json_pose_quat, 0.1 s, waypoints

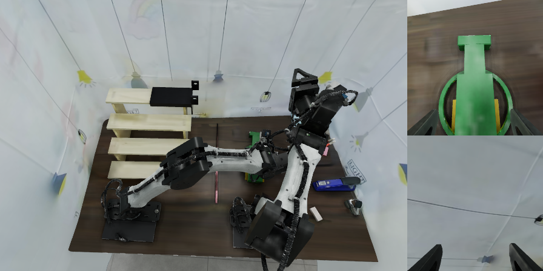R 351 -303 348, 99 9 -7, -5 -23 -97, 75. L 234 -234 61, 67 -5 -74, -10 -99 -2, 80. Camera -166 -42 855, 51 3 -86, 6 -100 0
{"right": {"position": [0.351, -0.303, 0.348], "rotation": [0.448, -0.593, 0.430, -0.512], "gripper": 0.075}, "left": {"position": [0.234, -0.234, 0.061], "rotation": [0.008, 0.931, -0.050, 0.362], "gripper": 0.080}}

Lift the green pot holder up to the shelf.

{"right": {"position": [0.351, -0.303, 0.351], "rotation": [0.449, -0.596, 0.422, -0.515], "gripper": 0.074}, "left": {"position": [0.238, -0.236, 0.070], "rotation": [0.010, 0.924, -0.041, 0.379]}}
